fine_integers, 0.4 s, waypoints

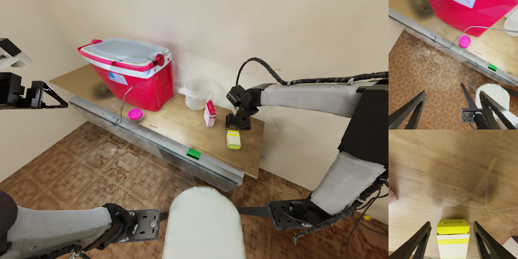R 372 -150 43, 13 -4 -99, -19 -98 1, 73. L 281 476 306, 48 0 -88, 0 -100 0, 93. Camera 38 92 511, 58 -5 -81, -5 -100 3
37173,-15048,4325,30962,-2890,2122,7272,28121,47609,30599,30426,25,7781,9320

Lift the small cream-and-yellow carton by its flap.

36891,-15140,2551,31177,-2787,1817,7248,28117,47604,30601,30424,25,7780,9320
